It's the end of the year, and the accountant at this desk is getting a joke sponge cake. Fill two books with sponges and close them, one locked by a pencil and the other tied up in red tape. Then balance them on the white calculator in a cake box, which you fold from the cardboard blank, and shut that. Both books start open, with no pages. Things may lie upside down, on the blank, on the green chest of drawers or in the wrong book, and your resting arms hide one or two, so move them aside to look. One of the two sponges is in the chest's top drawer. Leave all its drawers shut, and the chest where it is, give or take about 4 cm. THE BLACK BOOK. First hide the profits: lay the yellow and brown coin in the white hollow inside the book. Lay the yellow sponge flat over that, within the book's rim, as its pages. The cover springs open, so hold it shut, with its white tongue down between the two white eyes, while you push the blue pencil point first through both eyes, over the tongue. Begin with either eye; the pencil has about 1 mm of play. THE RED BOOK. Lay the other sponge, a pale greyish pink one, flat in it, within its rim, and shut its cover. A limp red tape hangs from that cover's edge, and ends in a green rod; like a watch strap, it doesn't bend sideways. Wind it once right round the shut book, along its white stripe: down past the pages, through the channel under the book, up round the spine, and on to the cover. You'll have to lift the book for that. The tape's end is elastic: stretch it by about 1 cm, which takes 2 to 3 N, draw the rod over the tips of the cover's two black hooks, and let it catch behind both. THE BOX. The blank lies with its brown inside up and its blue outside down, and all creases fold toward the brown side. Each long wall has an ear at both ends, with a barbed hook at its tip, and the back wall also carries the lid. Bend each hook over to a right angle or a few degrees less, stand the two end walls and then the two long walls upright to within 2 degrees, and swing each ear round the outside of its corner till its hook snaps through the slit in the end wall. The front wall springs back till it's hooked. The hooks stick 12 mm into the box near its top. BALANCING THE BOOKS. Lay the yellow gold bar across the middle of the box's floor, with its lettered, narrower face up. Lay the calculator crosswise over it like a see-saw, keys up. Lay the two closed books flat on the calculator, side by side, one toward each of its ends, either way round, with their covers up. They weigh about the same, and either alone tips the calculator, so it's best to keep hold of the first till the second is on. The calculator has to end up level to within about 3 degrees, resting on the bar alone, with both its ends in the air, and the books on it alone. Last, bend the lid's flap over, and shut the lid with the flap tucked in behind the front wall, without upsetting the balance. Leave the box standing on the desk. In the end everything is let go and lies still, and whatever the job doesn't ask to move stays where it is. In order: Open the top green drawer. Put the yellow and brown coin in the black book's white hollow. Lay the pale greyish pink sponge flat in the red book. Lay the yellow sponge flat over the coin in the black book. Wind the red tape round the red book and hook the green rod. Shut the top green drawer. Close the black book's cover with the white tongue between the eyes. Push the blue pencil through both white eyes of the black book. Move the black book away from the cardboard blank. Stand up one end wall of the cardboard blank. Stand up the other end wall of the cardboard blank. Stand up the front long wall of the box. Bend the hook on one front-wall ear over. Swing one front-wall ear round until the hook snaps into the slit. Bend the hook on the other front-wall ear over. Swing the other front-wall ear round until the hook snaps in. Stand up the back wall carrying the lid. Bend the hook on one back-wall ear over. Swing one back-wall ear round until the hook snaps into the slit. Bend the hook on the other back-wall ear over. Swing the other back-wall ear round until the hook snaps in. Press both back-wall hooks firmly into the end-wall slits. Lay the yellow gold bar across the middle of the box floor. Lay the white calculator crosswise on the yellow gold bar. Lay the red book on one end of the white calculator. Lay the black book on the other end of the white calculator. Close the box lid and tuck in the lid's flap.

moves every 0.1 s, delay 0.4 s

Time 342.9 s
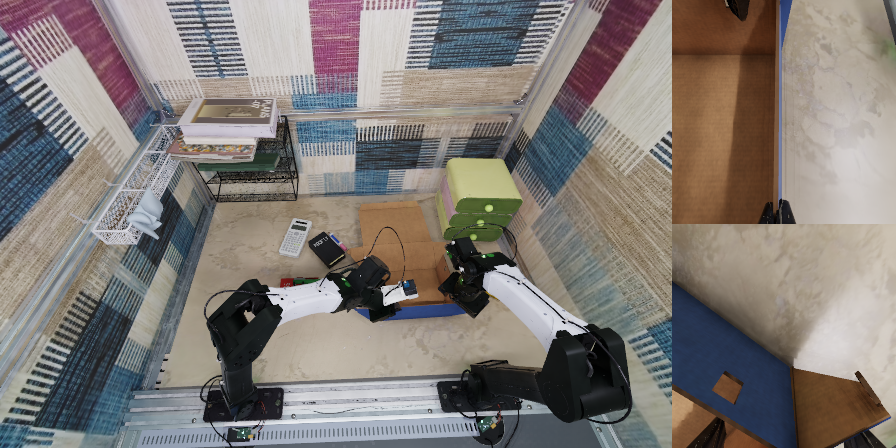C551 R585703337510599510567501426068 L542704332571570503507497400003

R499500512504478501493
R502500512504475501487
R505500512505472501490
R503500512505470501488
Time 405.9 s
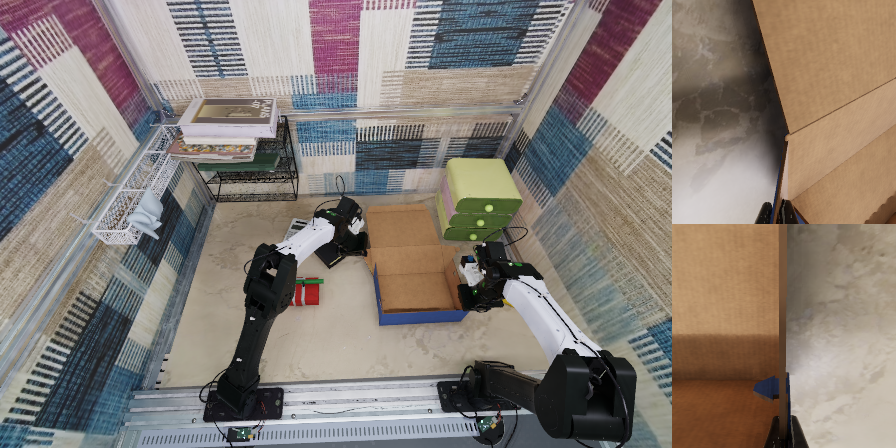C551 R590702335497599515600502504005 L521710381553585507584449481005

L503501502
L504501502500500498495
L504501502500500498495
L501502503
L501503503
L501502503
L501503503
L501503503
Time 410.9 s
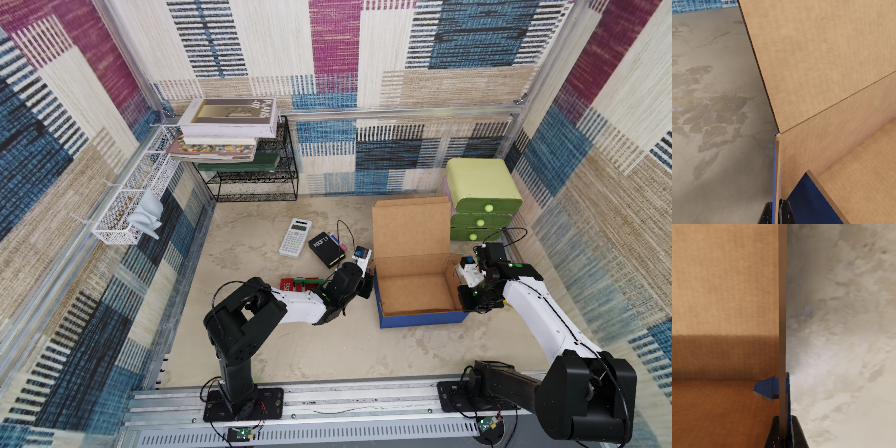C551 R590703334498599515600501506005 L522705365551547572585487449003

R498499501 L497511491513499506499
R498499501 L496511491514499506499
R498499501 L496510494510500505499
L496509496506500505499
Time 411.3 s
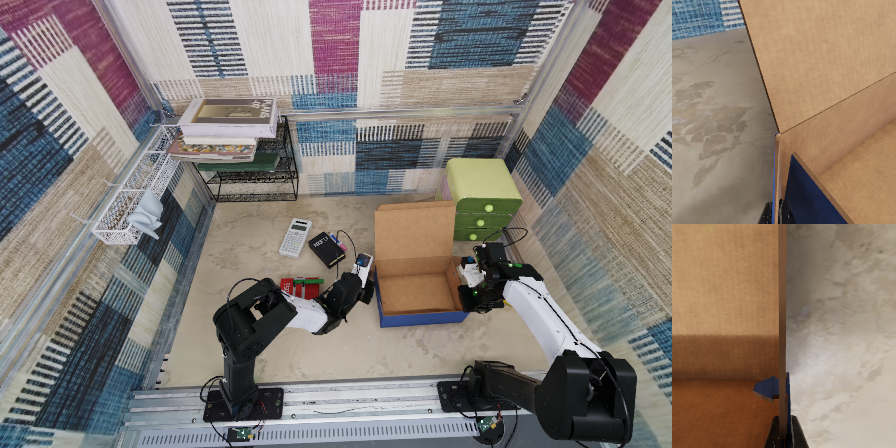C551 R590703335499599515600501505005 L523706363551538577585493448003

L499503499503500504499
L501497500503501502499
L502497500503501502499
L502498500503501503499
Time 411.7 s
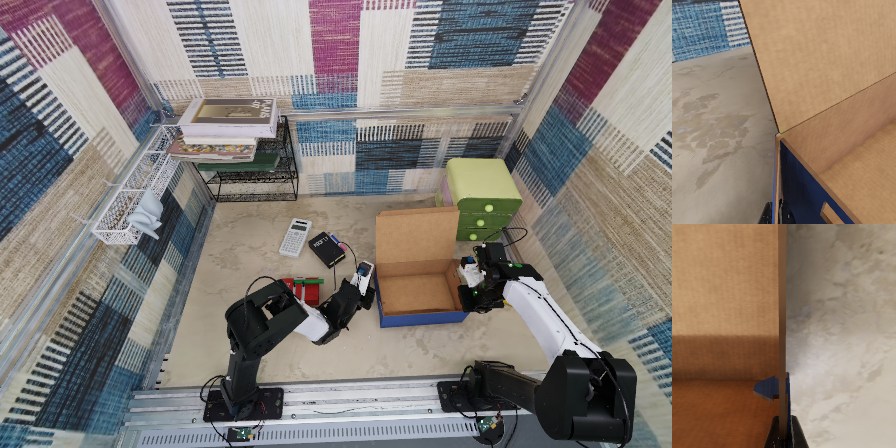C551 R590703335499599515600501505005 L523706361550529581585499448003

L502498500503501503499
L502498500503501503499
L502498500503501503499
L502498500503501503499
L502498500502501503499
L502499500502501502499
L502499499502502502499
L502500499501502502499
L502501498501502502499
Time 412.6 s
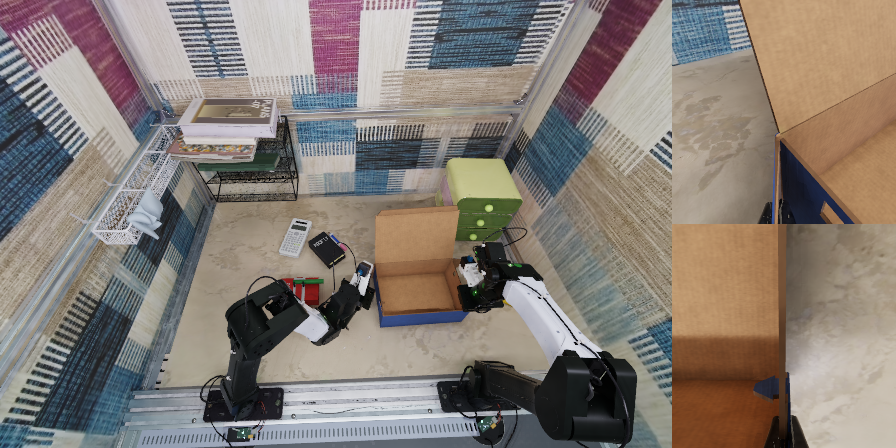C551 R590703335498599515600501505005 L523706362550528582586500448003

L502501498501502502499
L502501498501502502499
L501501499500501501499
L499500501500499499499
L499500501500499499531
L500500500500500499531
R503500501 L500501500499500499520
R505500500500496496496 L500501500498499497500
R506501500500496496496 L500501500498499497500
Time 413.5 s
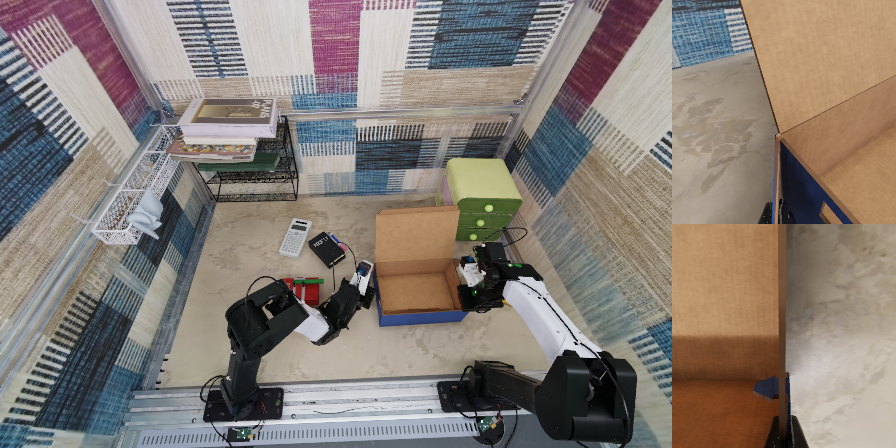C551 R590703335497599515600502504005 L522705362549527583586501449008

R505501500500496496496 L500501500498499496500
R505501500500496496496 L500489501498499495500
R505501500500496495496 L501477501499499494500
R505501500500495495496 L501470502499498494500
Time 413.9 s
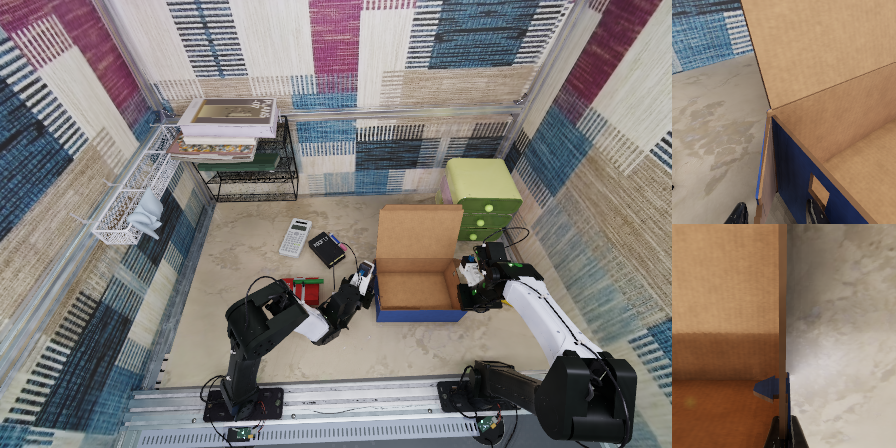C551 R589702335494599515600506501005 L522705362549527583585504448033

R506501500500495495496 L502463502499498493500
R506501500500495495496 L502469502496498495500
R506501500500495495496 L501477501493498497500
R505501500500495495496 L499487499490498499500
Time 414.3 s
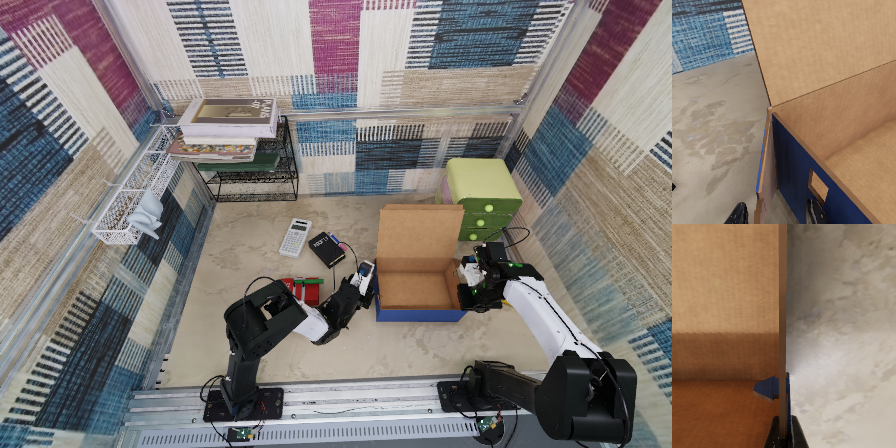C551 R589702335494599515600506500005 L522704362549528583585505448033

R505501500500495495496 L498492498488497500500
R506501500500495495496 L498496497487497500500
R506501500500495495496 L498496497486497500500
R506501500500495495496 L498495496486497500500
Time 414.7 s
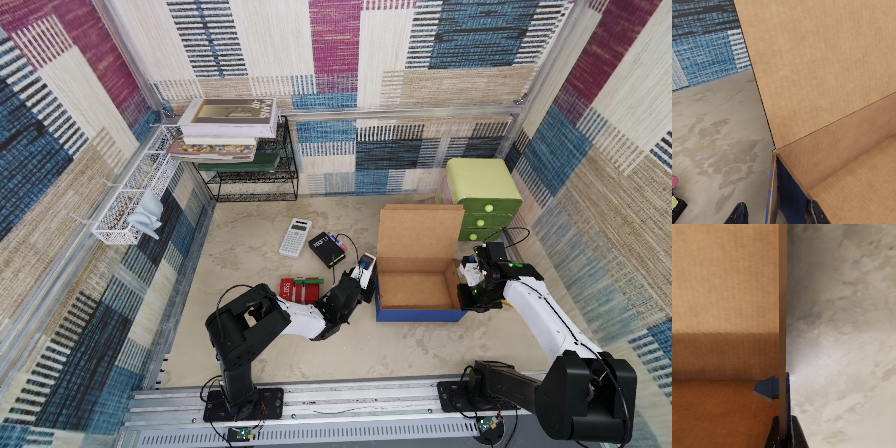C551 R589702335494599515600506500005 L523695362549527583585504448033

R505501500500495495496 L498494495486497500500
R505501500500495495496 L499494495485498499500
R506501500500495495496 L499494494485498499500
R506501500500495495496 L499495494485498500496
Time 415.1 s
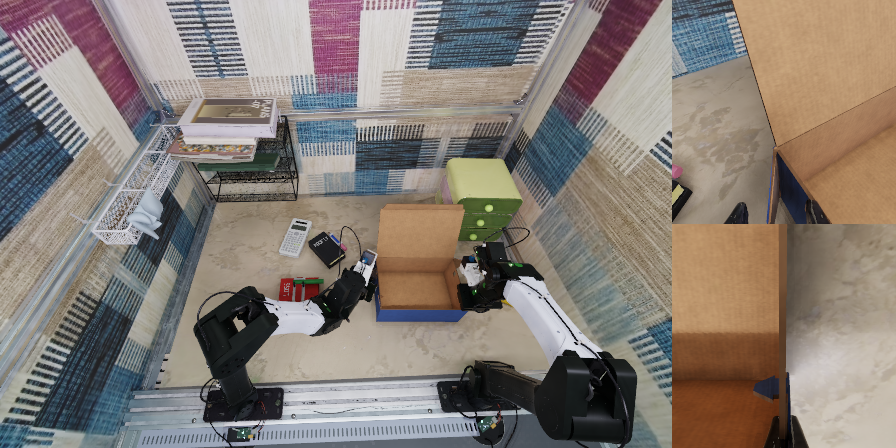C551 R589702335494599515600506500005 L522695362546537580586504449033

R506501500500495495496 L497494494485498500500
R505501500500495495496 L496494494485497500500
R505501500500495495496 L495493495485496500500
R505501500500495495496 L494495495485495501500
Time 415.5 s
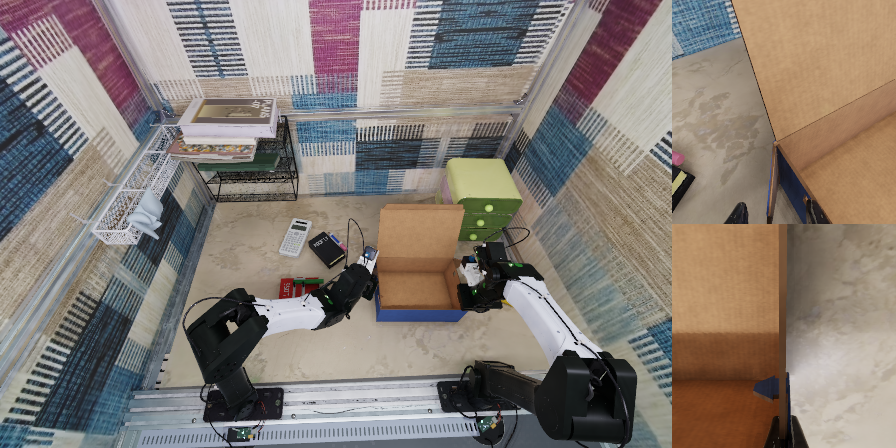C551 R589702335494599515600506500005 L522694361544548576586504449032

R506501500500495495496 L493498495484495501500
R506501500500495495496 L493503495484495503500
R506501500500496495496 L492509495483494504500
R506501500500496495496 L491512496483494505500
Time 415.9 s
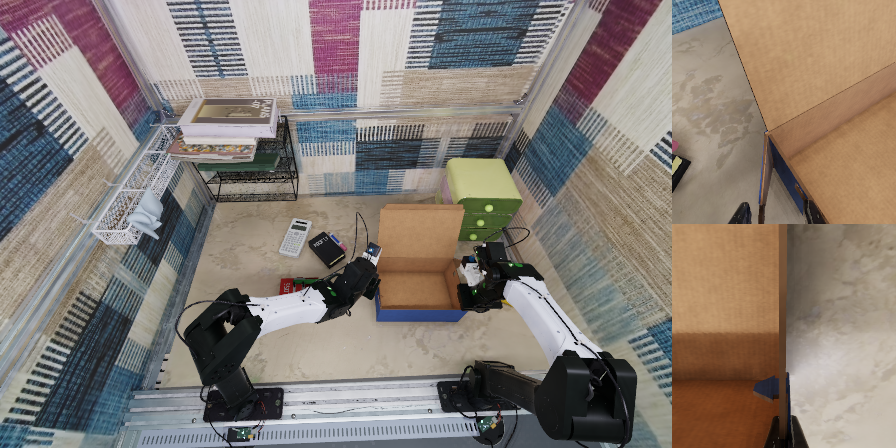C551 R589702335494599515600506500005 L522693359542558570585502448029

R506501500500496495496 L491516496482493506500
R506501500500496495496 L490514495482493506500
R506501500500496495496 L490509494483493505500
R506501500500496495496 L490505494483493504500
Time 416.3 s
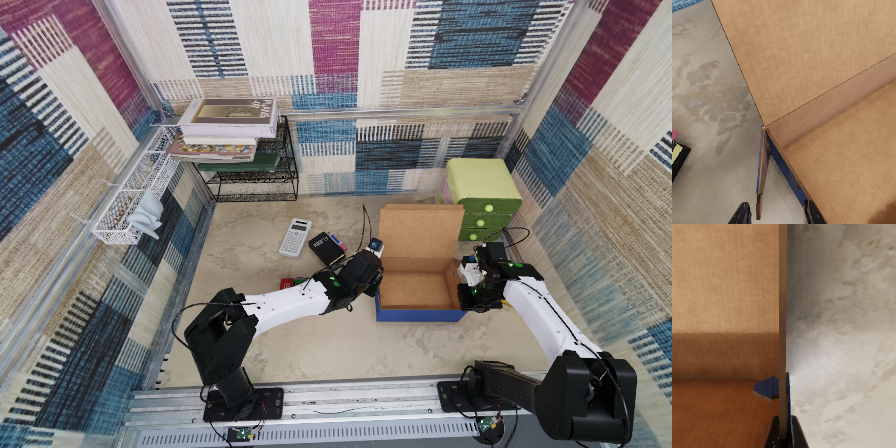C551 R589702335494599515600506500005 L522692358538567564585501448029

R505501500500496496496 L490504494484493504500
R504501500500497497496 L490506495487493503500
R502501500 L490508495490493502500
L491505496494494501500
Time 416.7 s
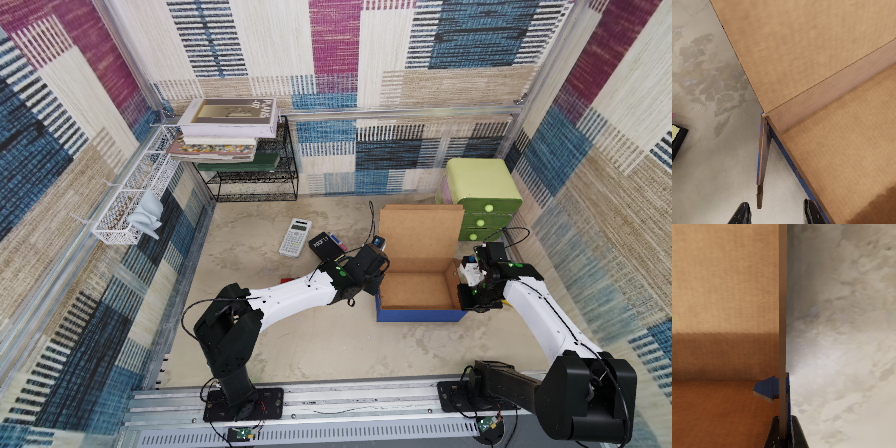C551 R589702335495599515600505500005 L522694357532576556586502449029

L493499499497494499500
L495497500498494498500
L495497501498494498500
L494497502498494498500
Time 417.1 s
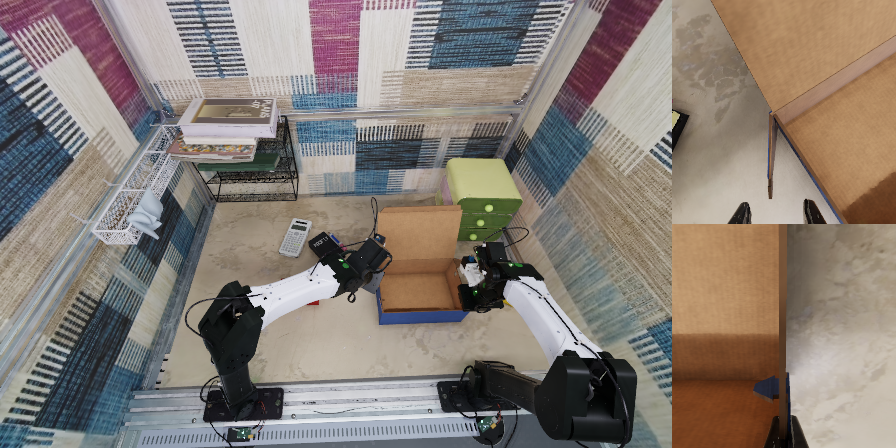C551 R590702335497599515600502503005 L520693355528581551586502449029

L494497502498494498500
L494497501498494498500
L495497501498494498500
L495497501498494498500
L494497501498494498500
L494497501498494498500
L494497501498494498500
L494497501498494498500
L495497501498494498500
L495497501498494498500
L496497502499495498500
L497496502499496498500
L497496502500497499500
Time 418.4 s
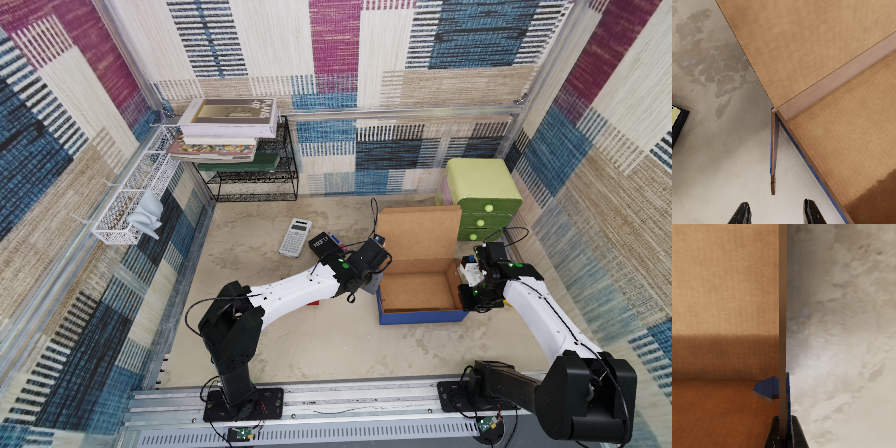C551 R590702335498599515600502503005 L520694355528582550586502450029

L497505504499497499500
L497514505499497500500
L497520506
L497525506
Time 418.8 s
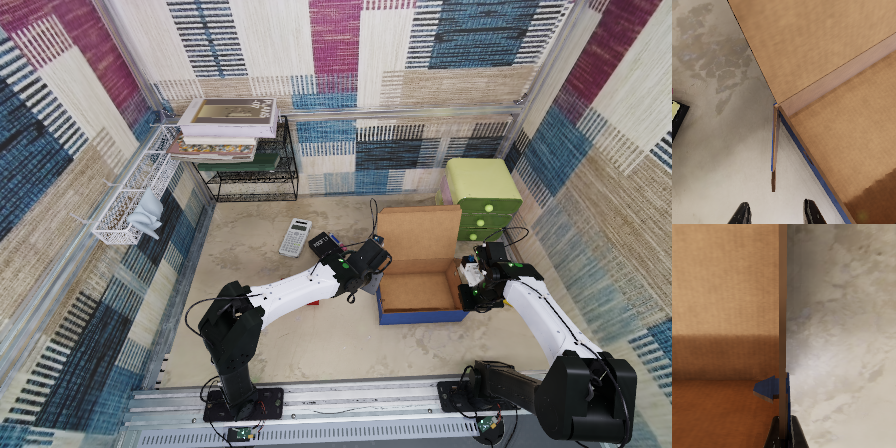C551 R590702335498599515600502503005 L520694355527583549587501451029

L498528506499498501500
L498527507
L499526506
L499525504
L500524503
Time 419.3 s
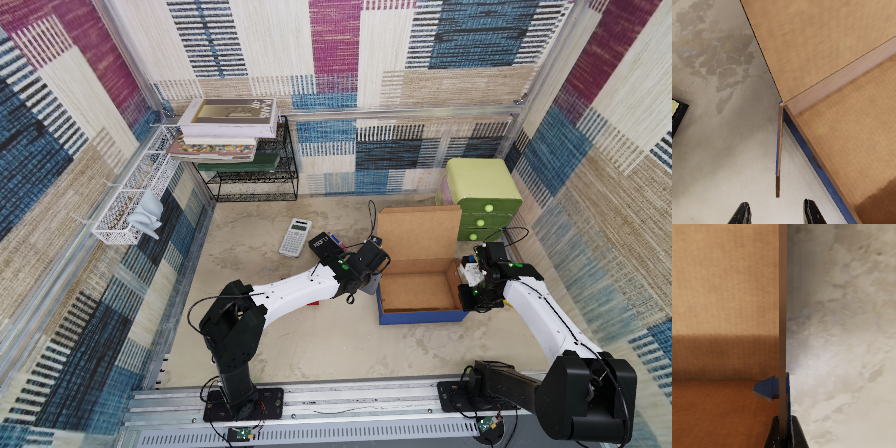C551 R590702335498599515600502503005 L519697355526583550588501452029

L500522503
L500517503
L500512503
L499509503
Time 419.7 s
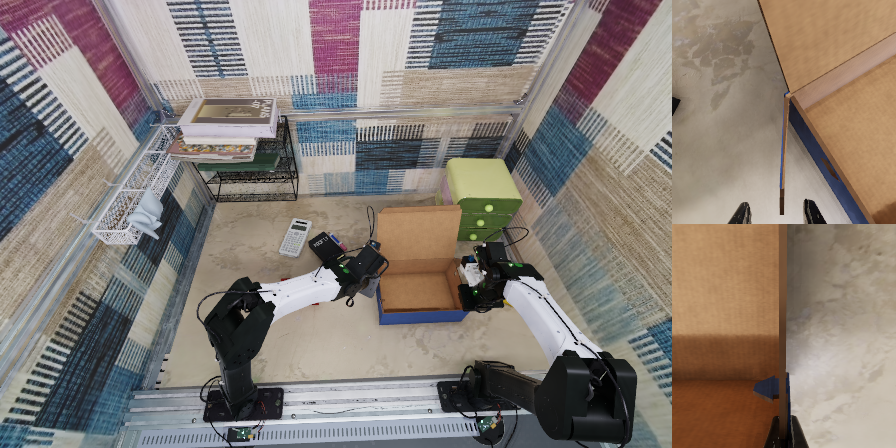C551 R590702335498599515600502503005 L518704356526583550588501452029

L500502502500499499500
L501496502501498498500
L501497502
L500497502
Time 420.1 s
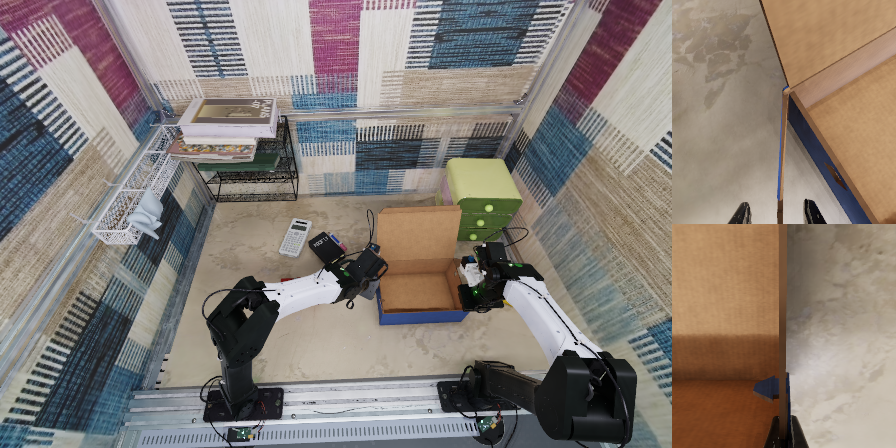C551 R590702335498599515600502503005 L519706356526583550588501452029

L500497502
L500497502
L500497502
L500497503
L499497503
L500497502
L500497502
L500497502
L500497502
L501497502
L500497502
L502489499501502498500
L503482497501505497500
L503482497501504497500
L502484497500503497500
L501493498
L500500500499501500500
L500503501499500501500
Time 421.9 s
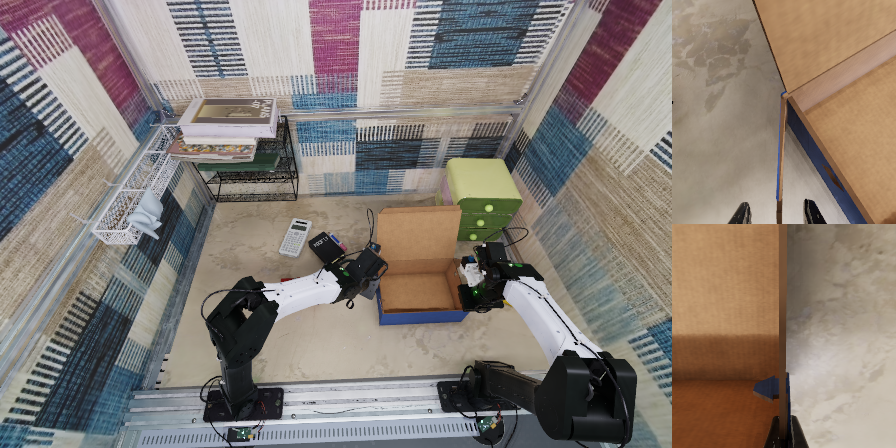C551 R590702335498599515600502503005 L519705356527582551587501451029

L500503501
L500503501
L500503501
L500503501
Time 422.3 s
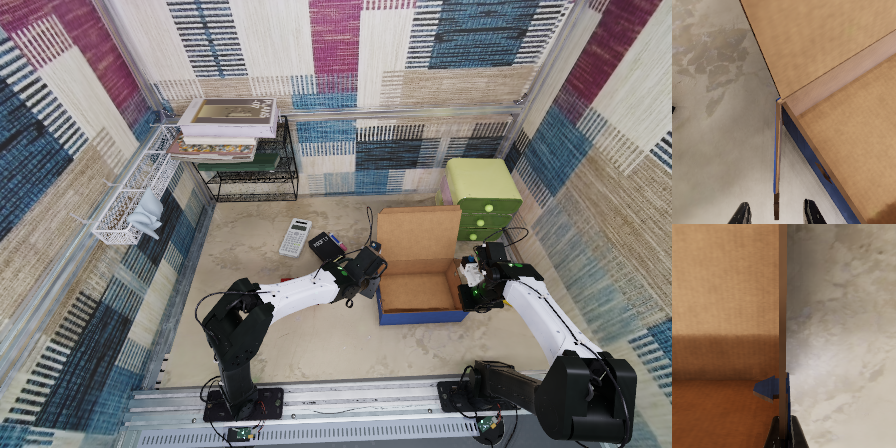C551 R590702335498599515600502503005 L519703356529581551587500450029

L500503501
L500503501
L500502501
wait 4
L500500500500500499472
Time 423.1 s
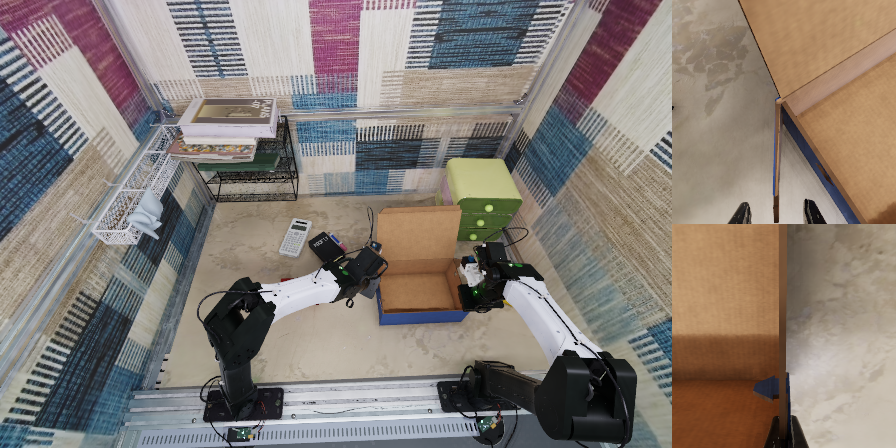C551 R590702335498599515600502503005 L519704356528582550587501450029

L500500500500500499472
L500500500500500499490
hold
hold
hold
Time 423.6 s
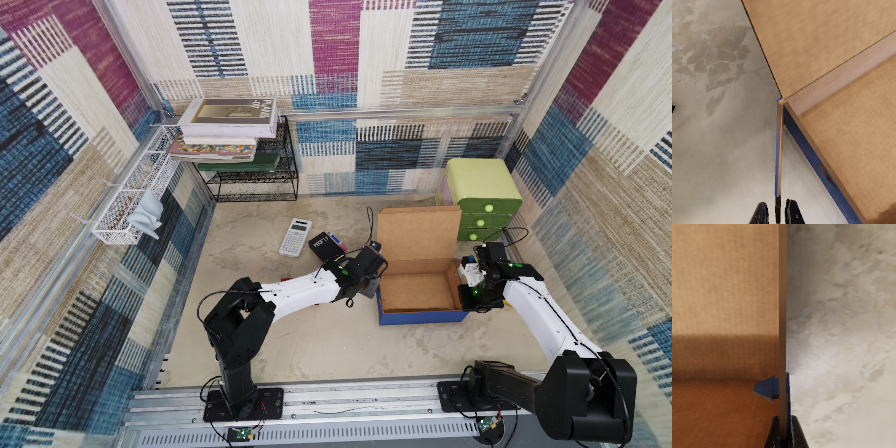C551 R590702335498599515600502503005 L519703356528582550587501450006

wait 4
L500504500500491501499
L499507500500483502499
L498506502501476502499
L497504501501474502499
L494503501501473503499
R498500500 L492502501501472503499
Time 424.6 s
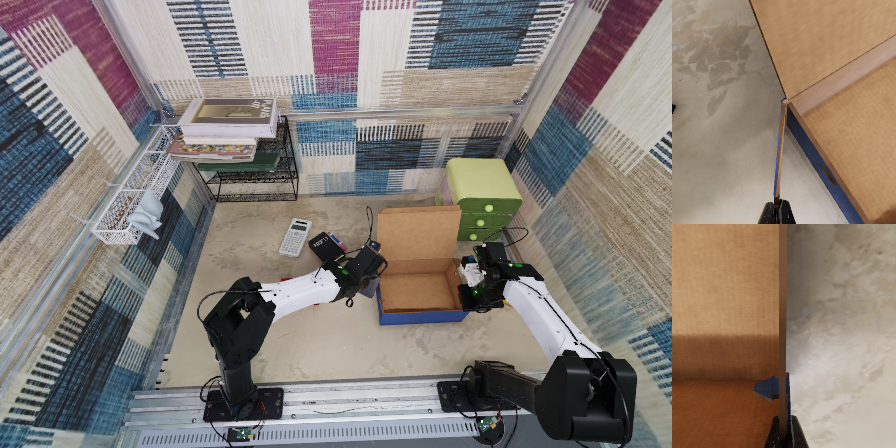C551 R590702335498599515600501503005 L519704357527582551588500453003

R498500500 L491502502502471503499
R498500499 L490502502502471503499
R498500499 L490502502502470503499
R498500499 L490502503502470503499
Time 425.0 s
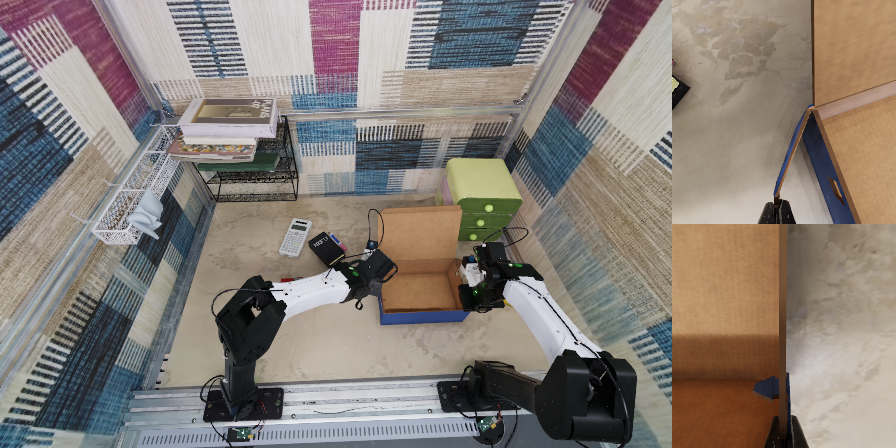C551 R591702335500599515600500502005 L520705358516581556597499475003

R498500499 L490502503502471503499
R498500499 L490502502502471504499
R497500499 L490502501502472504499
R497500499 L491502500502473504499
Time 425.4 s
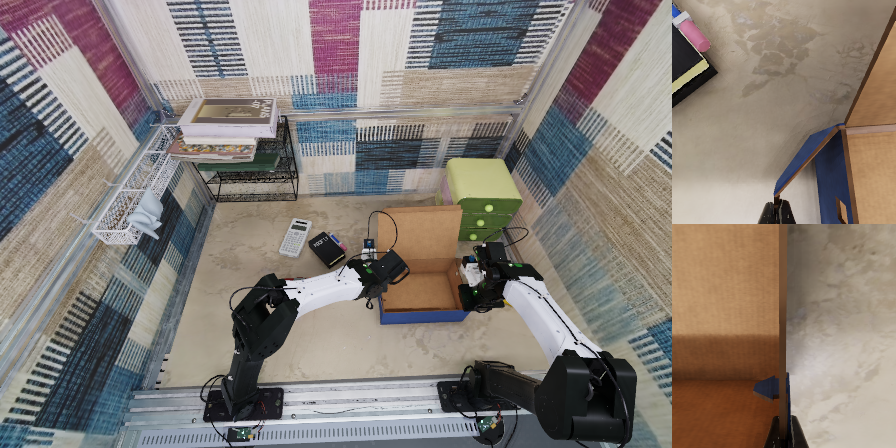C551 R591702335500599516600500502005 L520705359501581558600498501003

R497500499 L490502499502475504499
R497500499 L490502498503476504499
R497500499 L490502497503483504499
R497500498 L490502495502489505499
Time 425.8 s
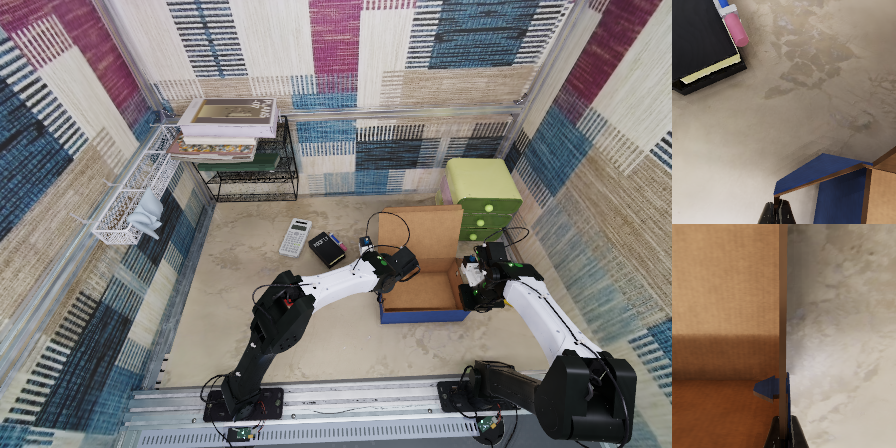C551 R591702335500599516600500502005 L520705361486582556596498527003

R497500498 L491500495501494503499
R497500497 L494498496501496502499
R498500497 L495498497501497502499
R498500497 L495498497501497502499
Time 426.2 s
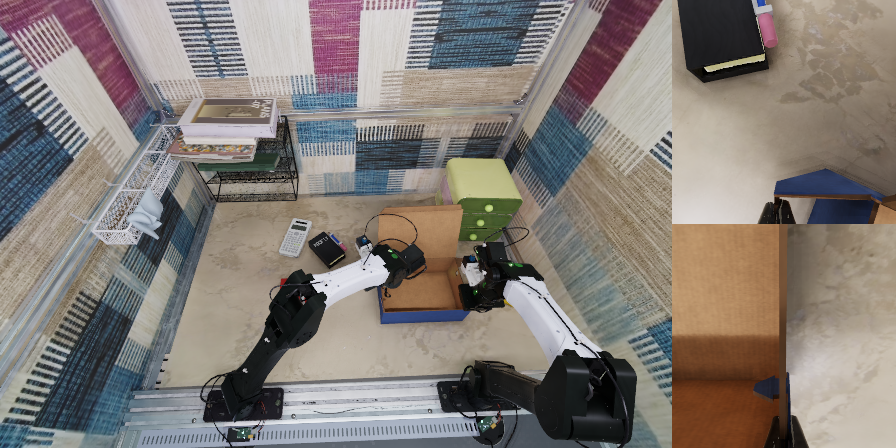C551 R591702335500599516600500503005 L519704362476581553589497545003

R498500497 L495498497501497502499
R497500497 L495498497501497502499
R498500497 L495498497501497502499
R498500498 L496498497501498502499
R498500498 L497498498
R498500498 L498498498
R498500498 L498498499
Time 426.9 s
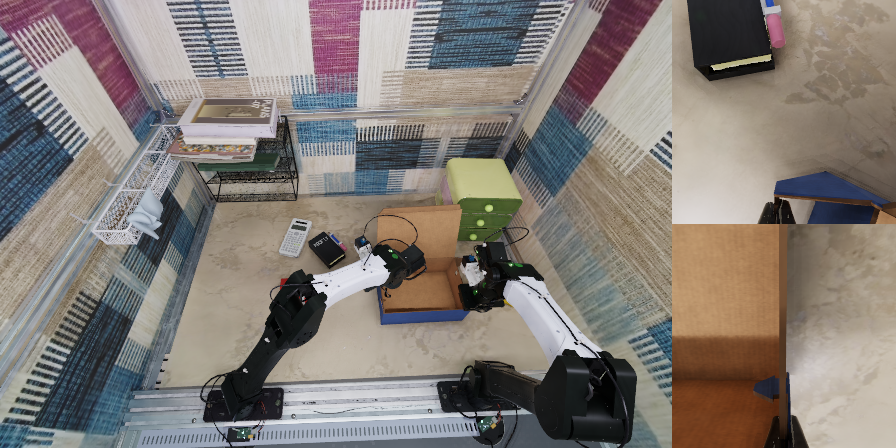C551 R591702336499599516600500504005 L519704361475581553588497547003

R498500498 L498498499
R498500499 L498498499
R498500498 L498498499
R498500499 L498498499
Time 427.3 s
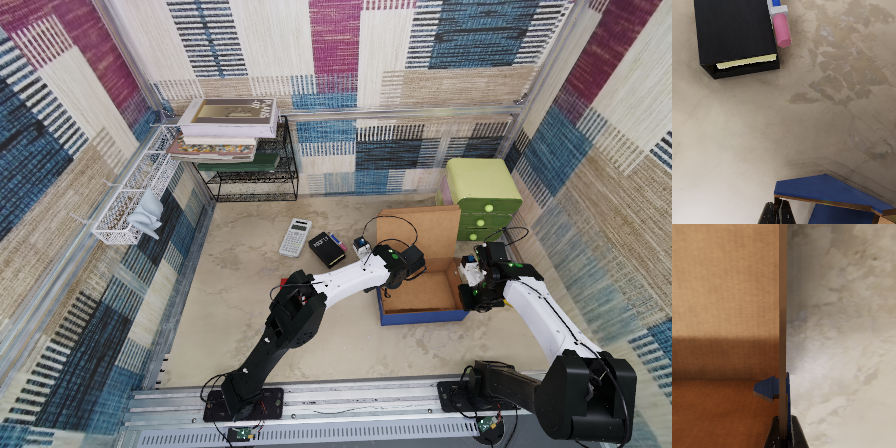C551 R591702335499599516600500505005 L518704361474581552587497549003

R498500499 L498498499
R498500499 L498498499
R498500499 L498498499
R498500499 L498498499
L498498500
L499498500
L499500500500500501499
L500501500500500500499
L501501500500500500523
L501501500500500499523
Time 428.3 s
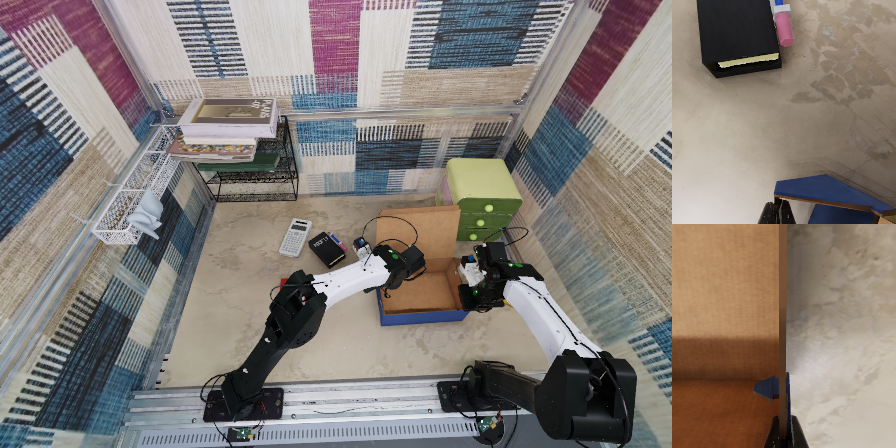C551 R591702335499599516600500505005 L518704361473581552587497549003

L501501500500500500516
R502499504 L502502499
R503499504502498499496 L502502499
R503499504502498499496 L503502499
R502499504502498499496 L502493499
R502499504502498499496 L502484499
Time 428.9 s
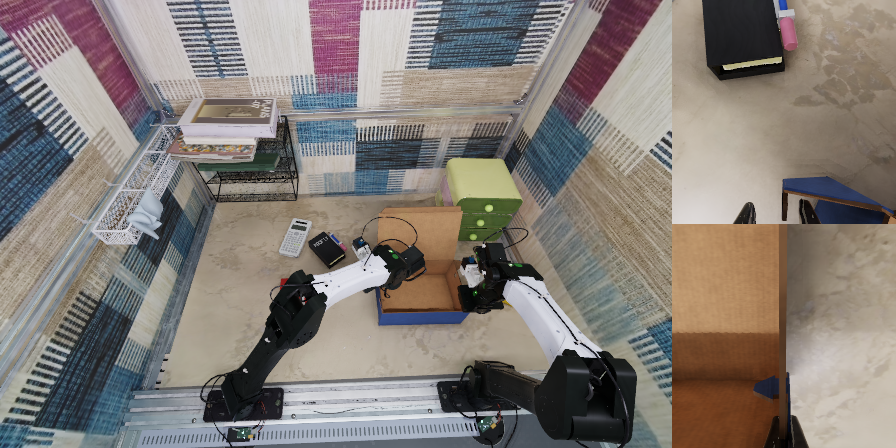C551 R590703334497599514600503501005 L518704361472581552586497551024

R502499504502498498496 L502479499
R504499504502498497496 L502477498498502500500
R507499504501498496496 L499481496497502502500
R508499504501498495496 L497484495496502504500
R508499504501498495496 L497478495497505503500
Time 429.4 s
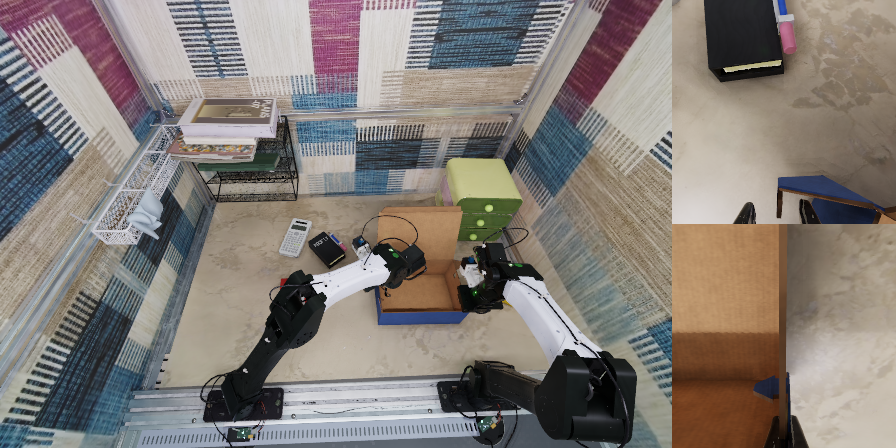C551 R589703334495599514600505502005 L518702361473580553586495551024

R509499504502499494496 L497473496498508502500
R509498504502498494496 L499485496498514502507
R509498504502499494496 L501490498499518501507
R509499504502499494496 L504490500500522500512
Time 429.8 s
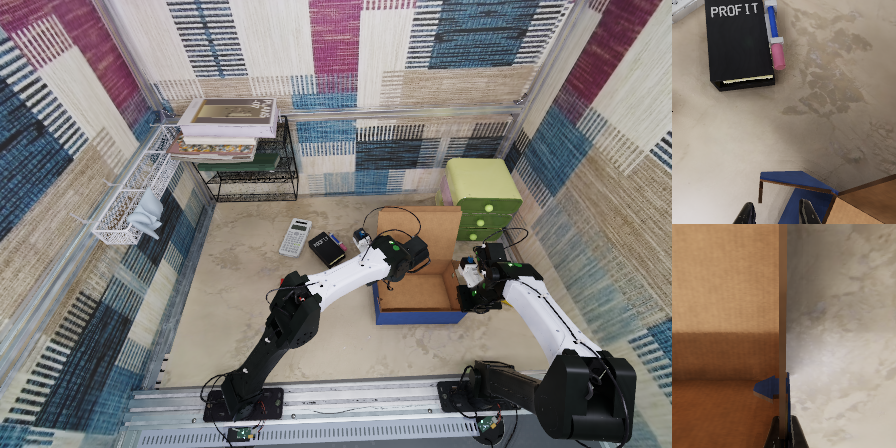C551 R588703334493599513600507502005 L519694362475580554586492551024

R509498504502499494496 L510490504501523498509
R509498504502499494496 L513490507502525497512
R509498504502499494496 L512490508502526497508
R509498504502499494496 L513488508503527497512
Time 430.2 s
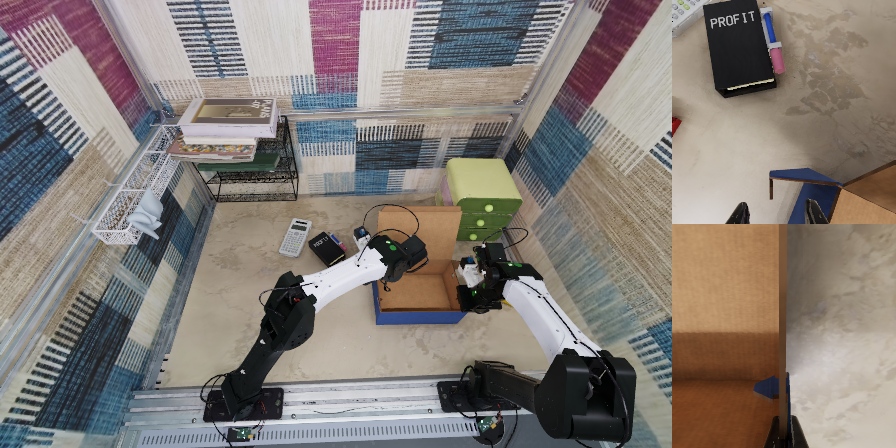C551 R588703334493599513600507502005 L517692361477580555590497543033

R509498504502499494496 L514486510504528496509
R509498504502499494496 L515485511504529496511
R508498503502499495496 L516485511505531496507
R505499503502498497496 L518485511505532496509
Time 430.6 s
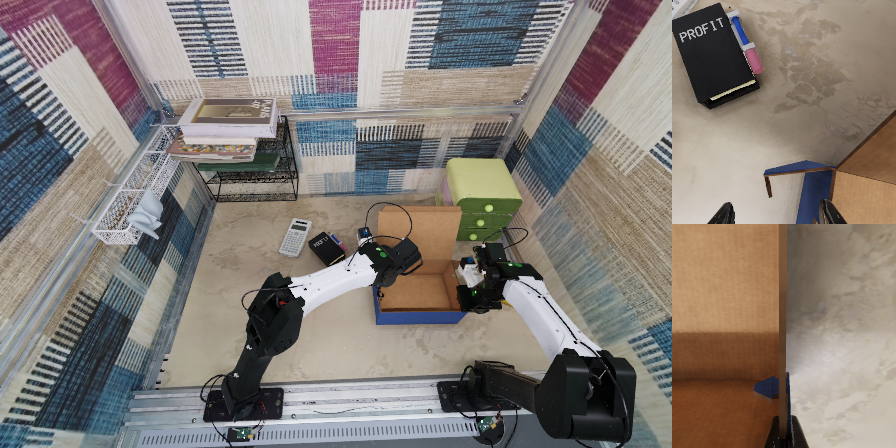C551 R588703334493599513600507502005 L518693361487579560597498523049

R503499503 L518484510506533496506
R502499502 L520483510506534496505
R502499501 L520482509507535496500
R502499501 L520481508507535496500
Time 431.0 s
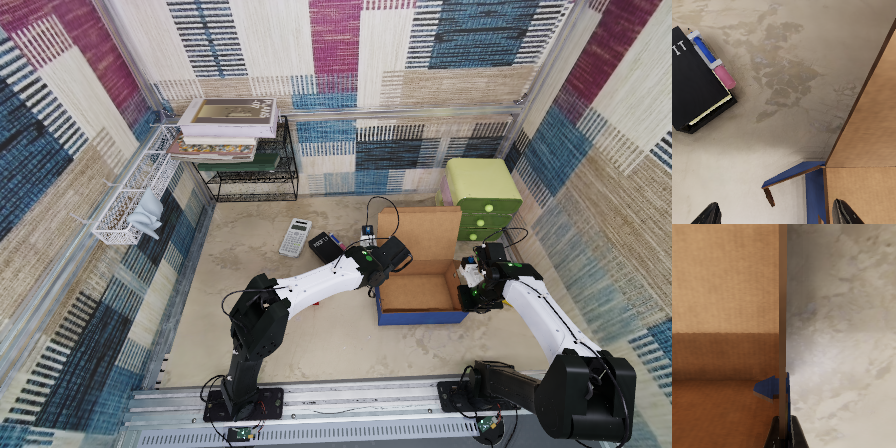C551 R590703334497599514600503502005 L519692363502578562600498500063

R502499501 L519481507507535496500
R502499501 L518480505507527495500
R502499501 L515481503506520495500
R501499501 L513485501505513496500
